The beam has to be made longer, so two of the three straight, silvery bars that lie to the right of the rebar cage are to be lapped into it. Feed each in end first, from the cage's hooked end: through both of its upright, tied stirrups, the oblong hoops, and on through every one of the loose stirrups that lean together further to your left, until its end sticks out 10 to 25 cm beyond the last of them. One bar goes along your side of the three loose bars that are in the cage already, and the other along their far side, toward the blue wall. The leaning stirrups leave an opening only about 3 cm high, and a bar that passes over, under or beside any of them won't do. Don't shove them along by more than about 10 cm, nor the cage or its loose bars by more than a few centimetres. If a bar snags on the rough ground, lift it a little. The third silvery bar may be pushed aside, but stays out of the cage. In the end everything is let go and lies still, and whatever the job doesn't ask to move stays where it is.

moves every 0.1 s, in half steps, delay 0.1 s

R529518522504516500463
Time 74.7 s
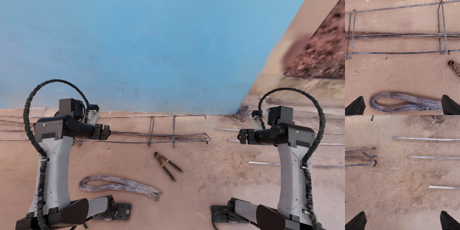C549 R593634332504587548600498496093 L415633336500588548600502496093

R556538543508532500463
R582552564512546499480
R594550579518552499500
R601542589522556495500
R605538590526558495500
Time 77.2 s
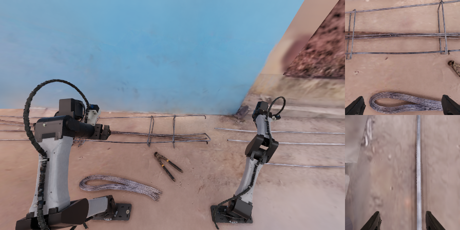C549 R671694391564574518503520402057 L415633336500588548600502496093

R535564486498510494500
R526548495500508494500
R518534499502506492500
R516526503502504492500
R514520499502506492500
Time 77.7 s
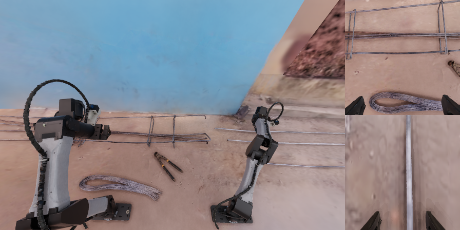C549 R673704389564575515501519402057 L415633336500588548600502496093

R514506499502506492500
R514504499502504492500
R512504495500504494500
R512504495498506494500
R512498497500506494500
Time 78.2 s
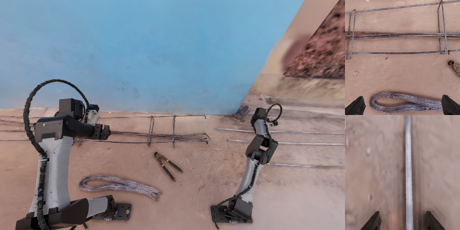C549 R674705389564575515501519402057 L415633336500588548600502496093

R512496497500504494500
R508502496
R506504496
R504506498
R502506498
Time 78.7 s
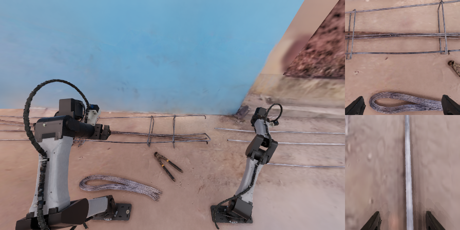C549 R675703389567573514500520402057 L415633336500588548600502496093

R502508498
R500506498
R500504500
R498504500
R498504500
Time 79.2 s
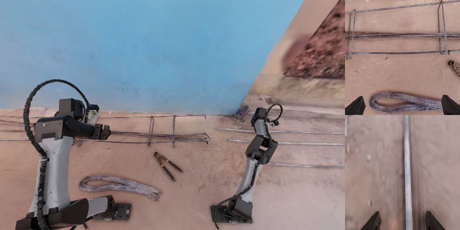C549 R675704389567573514499519402057 L415633336500588548600502496093

hold
hold
hold
R500512494500498500460
R501522490500498500460
R499518490500498500461
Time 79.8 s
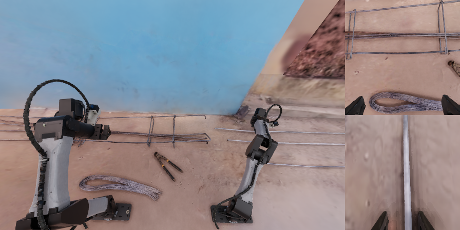C549 R676706388569571512498518402019 L415633336500588548600502496093

R496514498502496506482
R490512501500494508493
R490512499500494508493
R488510499500494508493
R488508499500496508493
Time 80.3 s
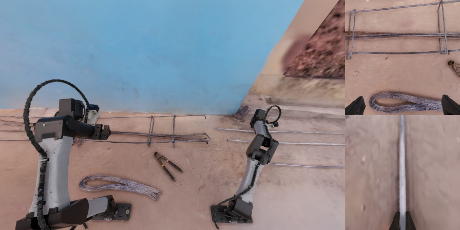C549 R677706388570570513499520402008 L415633336500588548600502496093

R484488499499496510493
R482466499499496510493
R452458499497494520493
R424452502500492530493
R396454508506492542493
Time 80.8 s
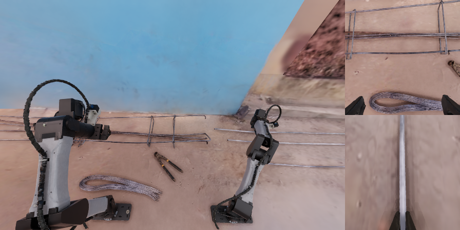C549 R674706385566574510500514401009 L415633336500588548600502496093

R372454511511490551493
R348456510511490559493
R332456511512488567493
R314456508511490563493
R302456507511490557493
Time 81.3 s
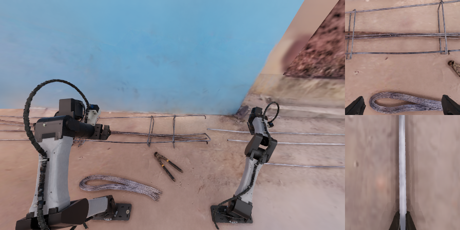C549 R657706385548587511499513401008 L415633336500588548600502496093

R292456503511492553493
R288456504513494551493
R290456507513494551493
R296456505513496551493
R300458505513496551493
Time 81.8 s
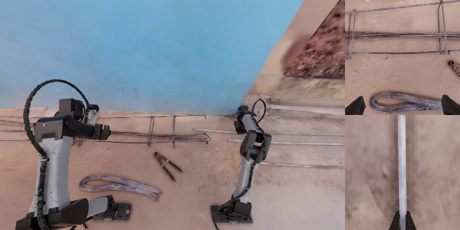C549 R626706385532594511499512401008 L415633336500588548600502496093

R298458499513496551493
R295462495511498545493
R293464495510502540493
R304466497508504536493
R317468494508504532493
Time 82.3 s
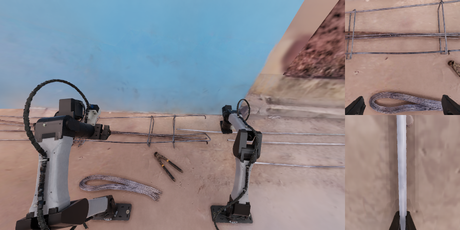C549 R596706385522597513500514401008 L415633336500588548600502496093

R347474490506504530493
R377480489503504526493
R413494489501504524493
R437506487501506522493
R451506487499504522493
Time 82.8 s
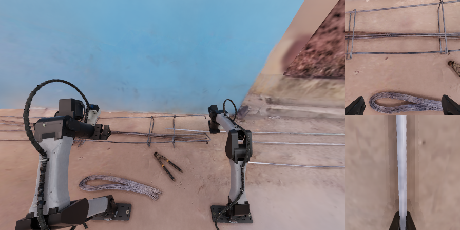C549 R580707386519597517499517402008 L415633336500588548600502496093

R455504482497504522493
R455496480495504522493
R455496480495504522493
R455496478495502522493
R455496476495502522493
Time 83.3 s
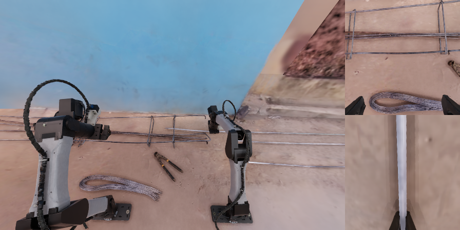C549 R580708387519596519499520402008 L415633336500588548600502496093

R457496478493502520493
R459494482495502520493
R465496488495504520493
R473498489497504518493
R482500493497504514493
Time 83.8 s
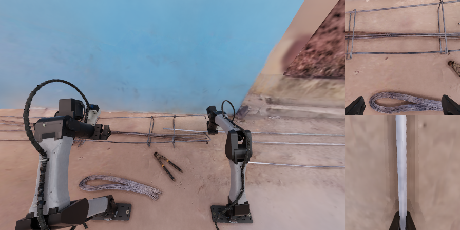C549 R576707385515597518499518402008 L415633336500588548600502496093

R488502495497504510493
R494504496498504506493
R498502498
R504502500
R506502500
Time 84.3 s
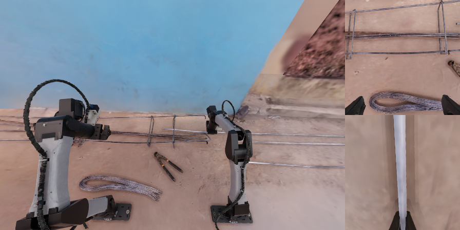C549 R573707385509598517497517402008 L415633336500588548600502496093

R508502500
R508502500
R510502501
R508502500
R508502500
R508502500
R508498500500502496540
R508494500500502496540
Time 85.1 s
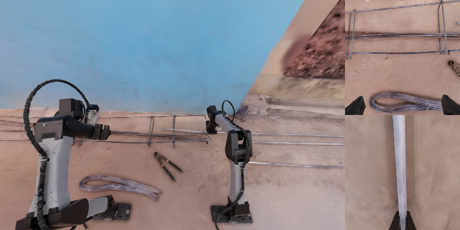C549 R573707384507598516492517402019 L415633336500588548600502496093

R532464502500494494537
R559434515505484488511
R603430522509480475505
R646436526510480463500
R669452521508476456500
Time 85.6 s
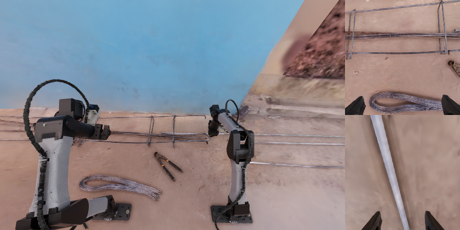C549 R580704381505599510481511402056 L415633336500588548600502496093

R681456522507474448500
R682454528509470445500
R684456530507470444500
R686458532507470442500
R688460534505470440500
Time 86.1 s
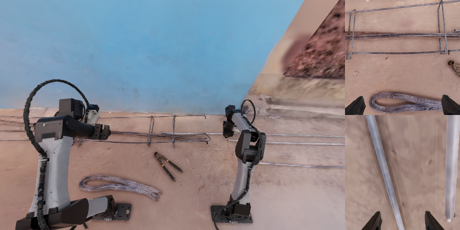C549 R609702380520598509480513403056 L415633336500588548600502496093

R690468532501472440500
R690474532497472440500
R692480530495474438500
R692482524493476438500
R693476521491478438500
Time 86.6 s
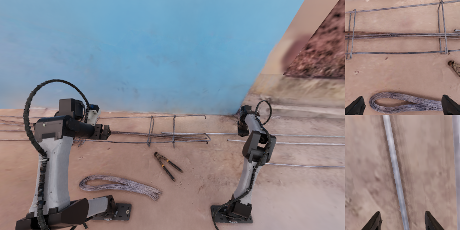C549 R638702380537592511482518403056 L415633336500588548600502496093

R696470523491478438500
R696466523489480437500
R693466517487480437500
R675474514485482445500
R657482511483482451500
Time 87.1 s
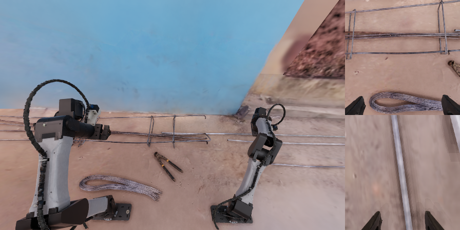C549 R668703382554583512486523404056 L415633336500588548600502496093

R613486512482482459500
R575488508482482465500
R548490505480482469500
R538498506480484471500
R538498504480484471500
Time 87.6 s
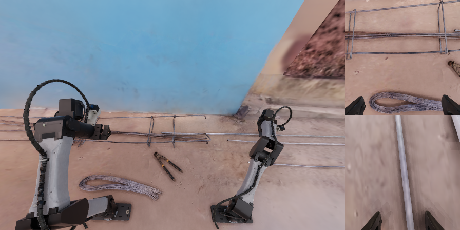C549 R678704383559580513488525404056 L415633336500588548600502496093

R536496502480486473500
R534498500481486475500
R530498498479486477500
R530498498479486477500
R530498498479486477500
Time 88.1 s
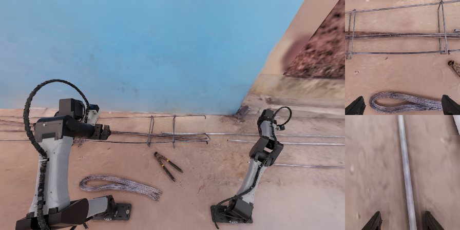C549 R679704383561578513489525404056 L415633336500588548600502496093

R528498498481486477500
R524498499481486481500
R516498497483488487500
R510500495486490493500
R504498498488490497500
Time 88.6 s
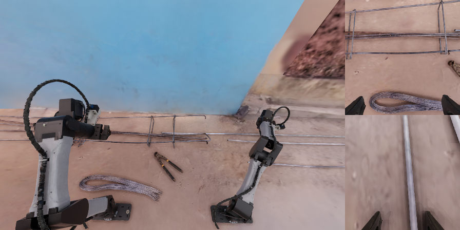C549 R683704383567573512494521402056 L415633336500588548600502496093

R500498500492492498500
R498498500496494500500
hold
hold
R496498500
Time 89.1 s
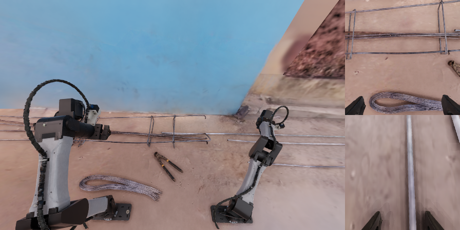C549 R683704383567573511498517401056 L415633336500588548600502496093

hold
hold
hold
R496498500
R496498500
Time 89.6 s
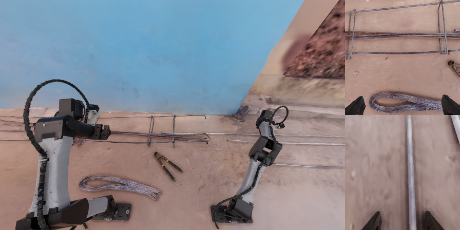C549 R683704383568573511498517401056 L415633336500588548600502496093

R498512492500500502460
R501524484500500502460
R501522490502500502462
R502516500504498502483
R502514506504498504493
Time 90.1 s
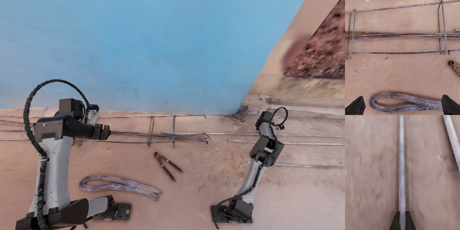C549 R683706381569572509497515401008 L415633336500588548600502496093

R500514504504498504493
R500512504504498504493
R500510504
R498488502
R496468500500498504493
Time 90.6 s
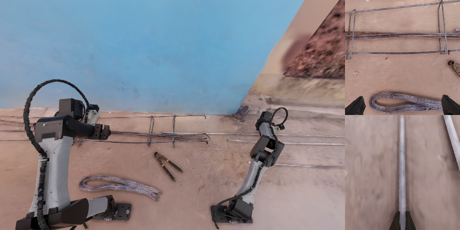C549 R683706381569572510497516401008 L415633336500588548600502496093

R474460501501498512493
R452452503501498520493
R428454508503498526493
R414456511506498530493
R401456515510498532493
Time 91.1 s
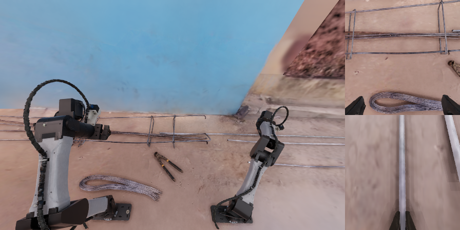C549 R677706379562578508497512401008 L415633336500588548600502496093

R389454518512498535493
R379454517512498539493
R375454517512498541493
R365454515512498545493
R355452516513498547493
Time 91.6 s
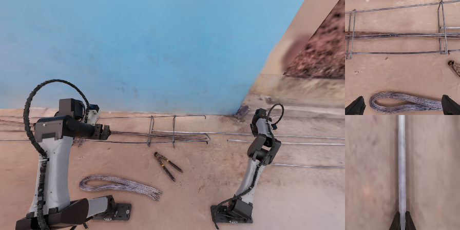C549 R660706381546588508495512401008 L415633336500588548600502496093

R344452513513498549493
R338450513515498551494
R332450513515498553494
R333450515515498553493
R327452515516500543494
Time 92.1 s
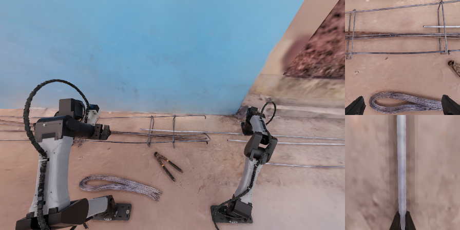C549 R637706381525597509495511401008 L415633336500588548600502496093

R321452516516502535494
R313454516516504527493
R313454526517506521493
R319458528517508517494
R325460526517510515493
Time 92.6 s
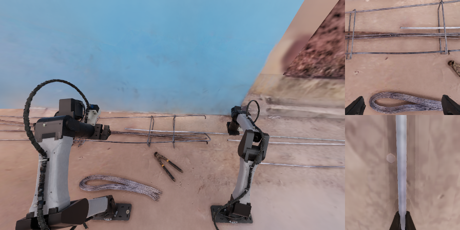C549 R606706381516598509495510401008 L415633336500588548600502496093

R337460521515512513493
R347464516513512511493
R373468515513512509493
R396474512511512509493
R437486511510510507493
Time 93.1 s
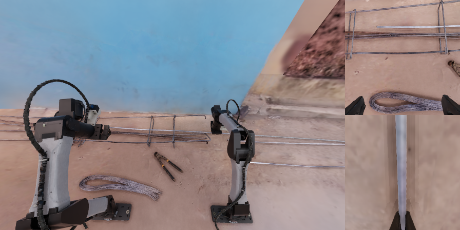C549 R578706383514598512494513401008 L415633336500588548600502496093

R469498512508510508493
R485498511508510508493
R489496511506510506494
R489496511506510506494
R491496511506510506494
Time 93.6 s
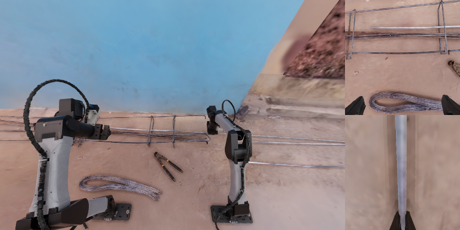C549 R576707383513598513494514401008 L415633336500588548600502496093

R491496511506510506494
R491496511506510506494
R491496511506510506494
R491496511506510506494
R490496509504510506494
R492496506504510506494
R492496504502508506494
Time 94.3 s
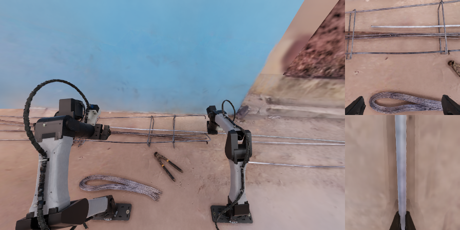C549 R575707384513598515493516401008 L415633336500588548600502496093

R494496500500508506494
R496498498500506504494
R496498498498506504494
R498498496498506504494
R498496498
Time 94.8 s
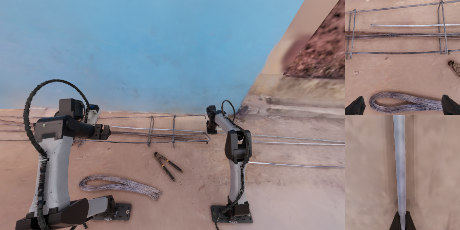C549 R575707385513598516492517402008 L415633336500588548600502496093

R498496498
hold
hold
hold
hold
